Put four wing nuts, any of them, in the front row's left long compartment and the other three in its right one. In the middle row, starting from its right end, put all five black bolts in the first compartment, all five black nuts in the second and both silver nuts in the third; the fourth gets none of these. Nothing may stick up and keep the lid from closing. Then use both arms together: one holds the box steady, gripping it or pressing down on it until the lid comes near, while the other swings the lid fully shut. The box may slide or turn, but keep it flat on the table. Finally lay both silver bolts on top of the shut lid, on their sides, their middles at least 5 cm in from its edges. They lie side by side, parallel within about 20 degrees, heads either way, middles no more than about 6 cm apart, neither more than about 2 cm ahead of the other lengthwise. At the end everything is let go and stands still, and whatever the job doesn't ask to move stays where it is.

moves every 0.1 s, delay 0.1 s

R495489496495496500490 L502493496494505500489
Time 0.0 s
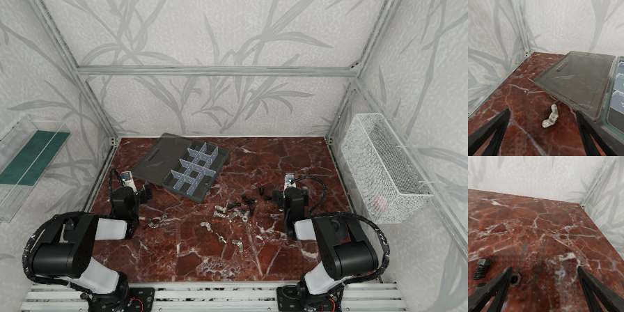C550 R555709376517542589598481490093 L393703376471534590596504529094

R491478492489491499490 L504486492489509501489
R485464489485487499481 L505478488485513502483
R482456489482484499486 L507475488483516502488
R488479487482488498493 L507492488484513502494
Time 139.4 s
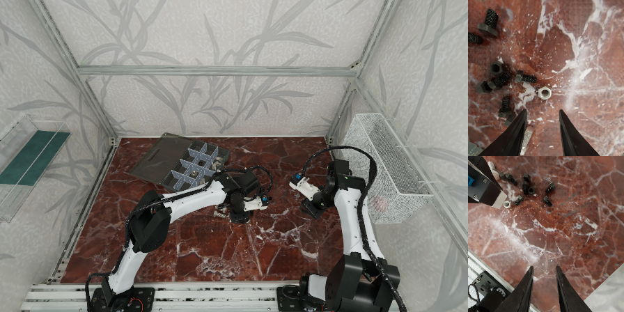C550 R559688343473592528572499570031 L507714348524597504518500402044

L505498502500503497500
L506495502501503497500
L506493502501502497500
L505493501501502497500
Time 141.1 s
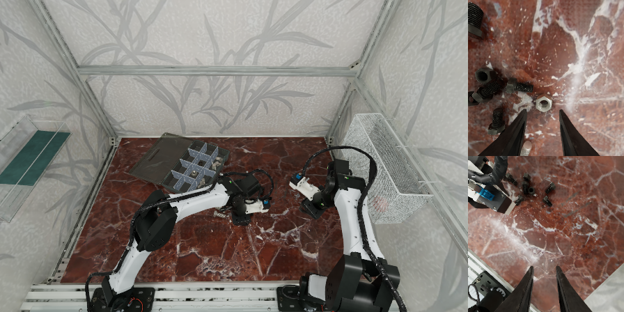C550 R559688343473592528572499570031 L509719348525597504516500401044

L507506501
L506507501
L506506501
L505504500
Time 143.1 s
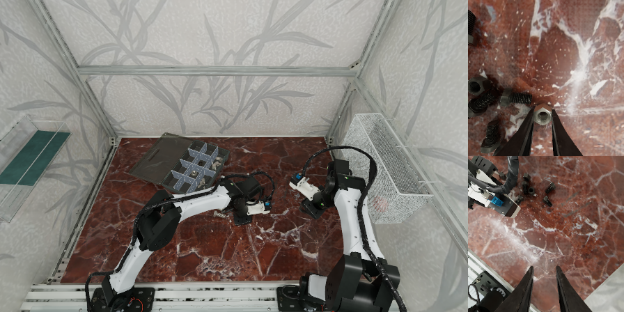C550 R559688343473592528572499570031 L511722349528596504514500401023

L498501499
L498501499
L498500499
L498501499
L498501499
L498501499
L498501499
L498500499
L487490493498503506490
L475479488497505511490
L474457490500508511490
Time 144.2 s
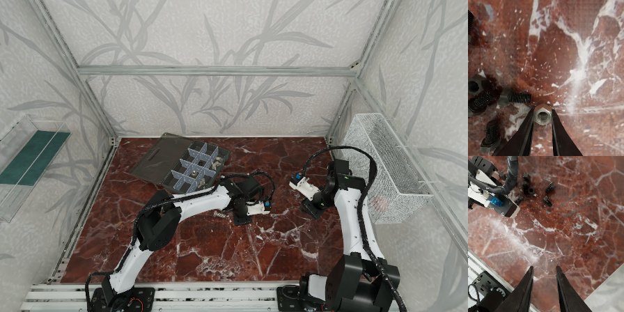C550 R559688343473592528572499570031 L509722348524597501512498401023

L479434495504511508490
L484419511510513502490
L487431511509510500490
L483431518511511498490
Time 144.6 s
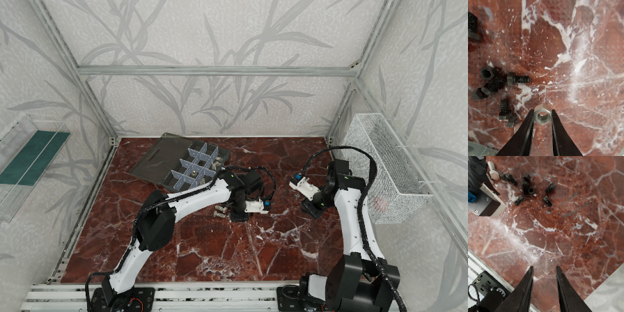C550 R559688343473592528572499570031 L507708348519598502500502400023

L472450524510510501490
L463461533509509502490
L456470537509508502490
L466472529508506501490
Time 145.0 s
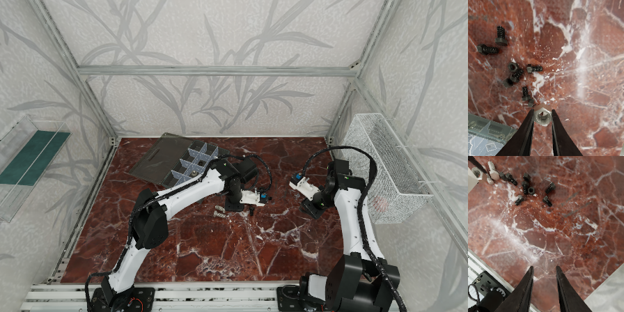C550 R559688343473592528572499570031 L500703355517598504491505401023

L469472526509507501490
L468473526509508501490
L464474529509509502490
L468474525508506501490
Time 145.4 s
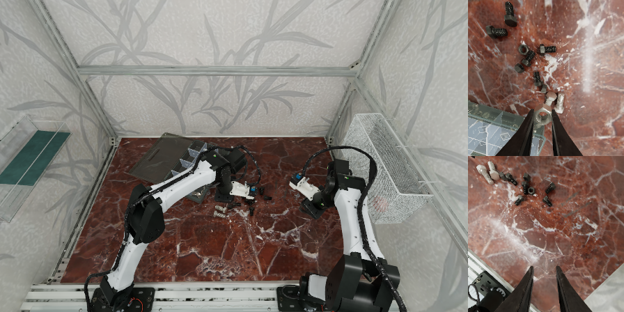C550 R559688343473592528572499570031 L492702363516599506484509402023

L465475527508506501490
L466475527508507501490
L463475530509508502490
L469475524508506501490
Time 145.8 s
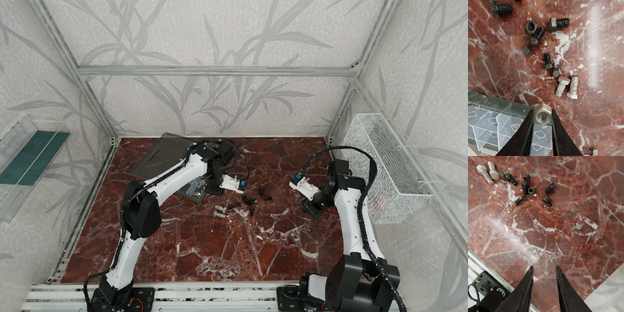C550 R559688343473592528572499570031 L482702371514599508478511403023

L468475526508506502490
L468475527508507502490
L464476531509508502490
L469481525507506502490
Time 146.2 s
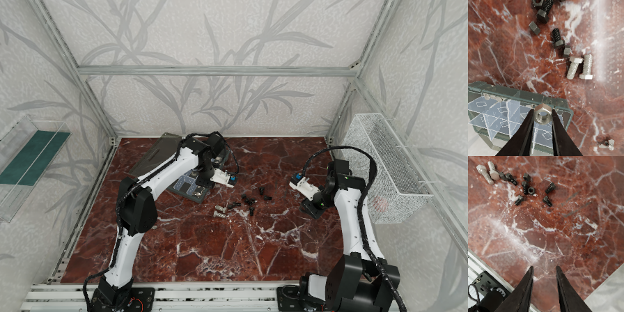C550 R559688343473592528572499570031 L474699379513598512471515405023

L468485526506506503490
L470485528507506503490
L467487533507506503490
L470492526505505503490
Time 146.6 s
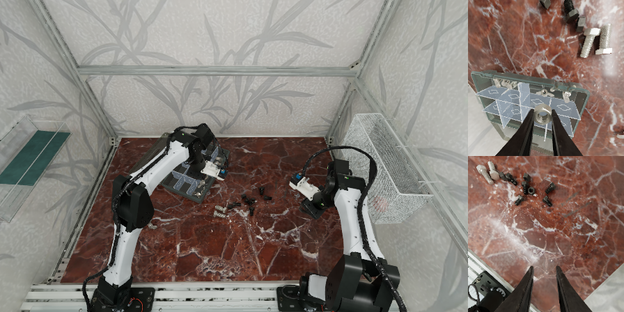C550 R559688343473592528572499570031 L466697387513598516466520408023

L471494530507503503490
L474495532509503502490
L476494540512502501490
L479492538512501500490
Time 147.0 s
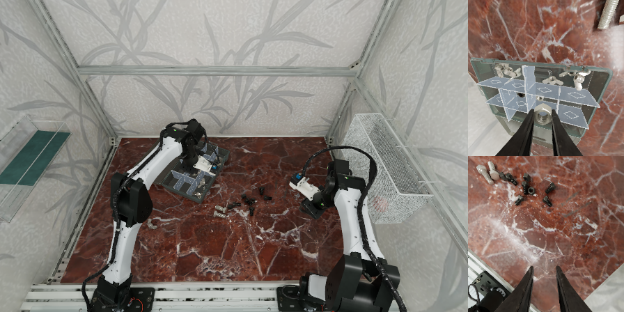C550 R559688343473592528572499570031 L459699395512597519462523410023

L483504532510501501490
L488517524508502502490
L492521517506502502490
L493528511503501502490
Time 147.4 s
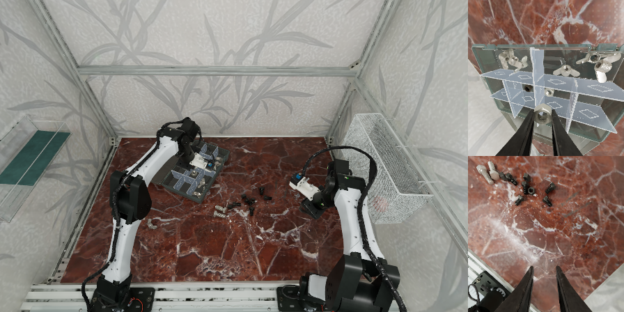C550 R559688343473592528572499570031 L455704401512596524460527412023

L493529510503500502490
L493526508503499502490
L493524507502499502490
L493512508502498501514
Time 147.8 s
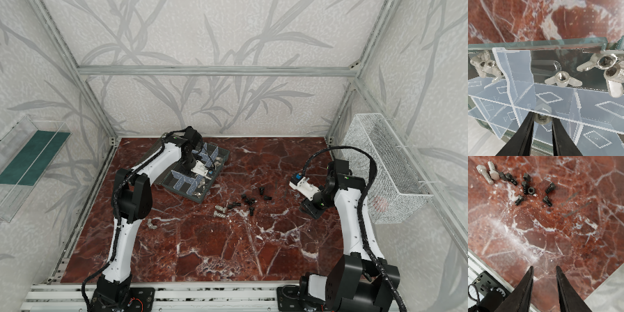C550 R559688343473592528572499570031 L455715401511597522458524413023

L494502508503498501506
L494496507503498500500
L493495505503498501500
L493495504502498501500
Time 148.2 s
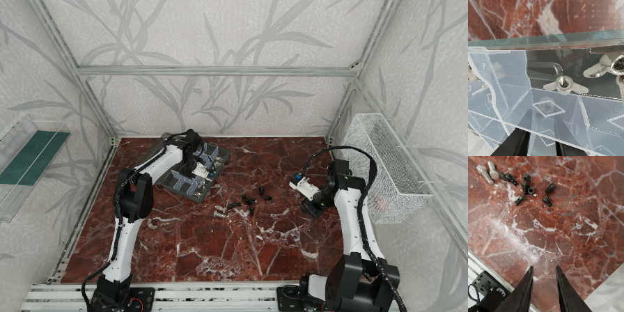C550 R559688343473592528572499570031 L455717402511597523458525413029

L493495504
L493494504
L488484490495496503500
L483474477489493504500
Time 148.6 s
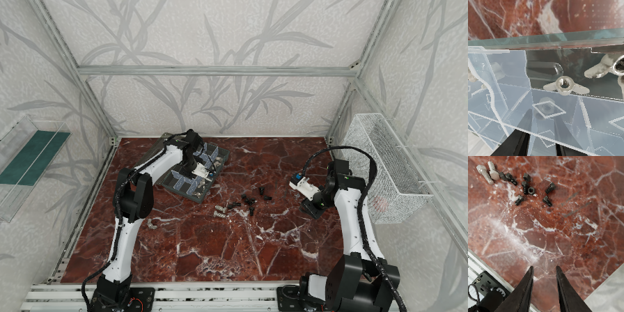C550 R559688343473592528572499570031 L455717401510597522458524413029

L490451485493487501500
L499433496499481498500
L512442492500481496507
L519461480498482497507
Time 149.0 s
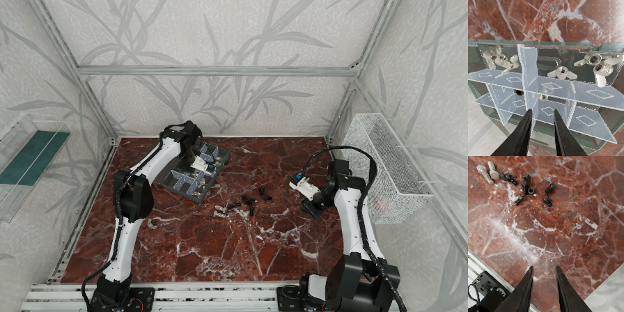C550 R559688343473592528572499570031 L456700402511596524469527409031

L525483465494484499505
L518487471495488500500
L516485474497487499500
L516482475499486498500
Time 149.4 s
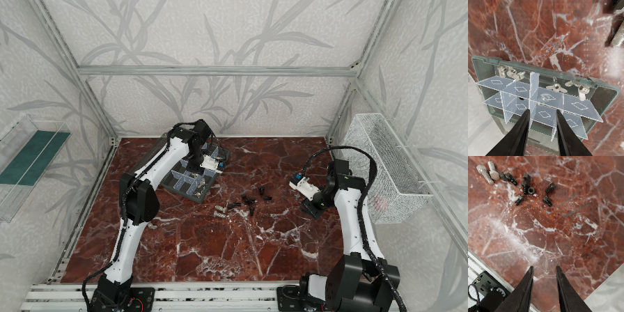C550 R559688343473592528572499570031 L466700393510598518476520405035

L520481472499485498500
L516477478501487498500
L520473477502488497500
L519474474501486497500
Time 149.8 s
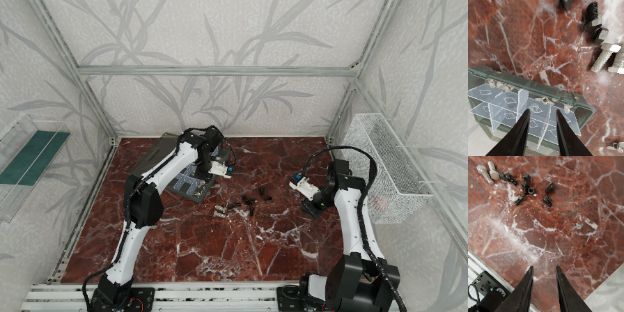C550 R559688343473592528572499570031 L474702385509599514484516403035

L521475470500485497500
L515476476501487498500
L518476476502489497500
L520476478502489497500
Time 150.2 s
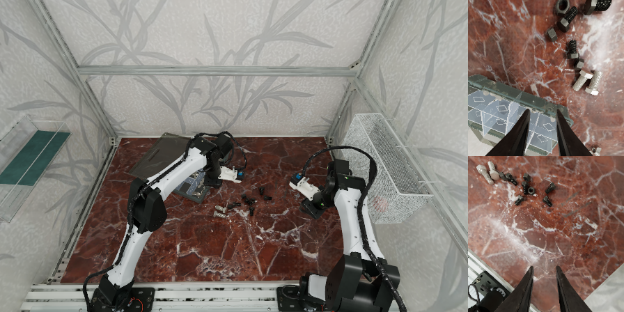C550 R559688343473592528572499570031 L483701377509599512492513401035

L525476476503489496500
L521475482503491496500
L523481484504491495500
L523487487504491494500
